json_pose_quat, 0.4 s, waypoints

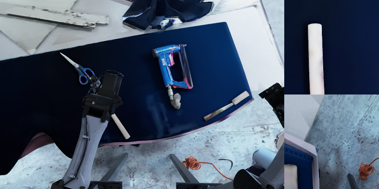R 386 -461 238, 19 -28 -94, -82 -57 1, 91. L 396 169 177, 17 18 -97, 55 -83 -5, 50. Camera 304 3 931, 16 4 -99, 1 -100 -3
{"right": {"position": [0.386, -0.461, 0.238], "rotation": [0.084, 0.873, -0.456, 0.151], "gripper": 0.091}, "left": {"position": [0.396, 0.169, 0.177], "rotation": [0.060, -0.951, -0.283, -0.108], "gripper": 0.050}}

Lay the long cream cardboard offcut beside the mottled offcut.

{"right": {"rotation": [0.085, 0.873, -0.457, 0.151], "gripper": 0.092}, "left": {"position": [0.394, 0.185, 0.174], "rotation": [0.040, -0.949, -0.292, -0.109]}}
